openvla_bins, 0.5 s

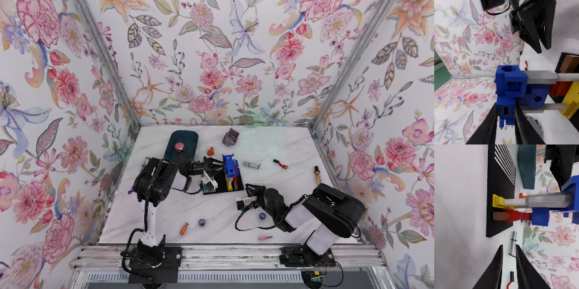R 150 209 899, -49 -36 80, -8 -89 -45, 20. L 27 101 869, 99 -10 9, -1 63 77, 26. Camera 882, 1 -63 -77

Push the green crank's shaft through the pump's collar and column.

128 128 128 128 128 128 52 128 132 132 128 128 128 57
